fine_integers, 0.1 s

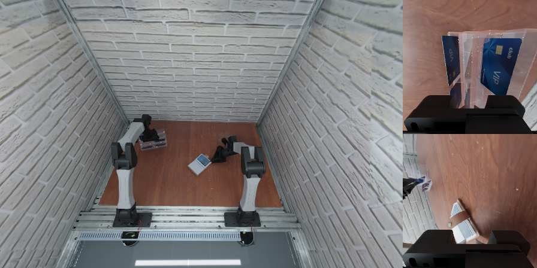R 355 -155 31, 10 76 -64, -12 -63 -76, 19. L 522 249 71, 20 -2 -98, 95 25 19, 17. Camera -118 -52 935, 62 -2 -78, -1 -100 2
35499,-15533,3064,-22631,1913,-437,1863,52190,24860,7130,18262,23435,1637,1709

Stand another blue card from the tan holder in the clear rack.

35499,-15533,3063,-22631,1913,-437,1964,52122,24765,7330,18324,23303,1690,1309
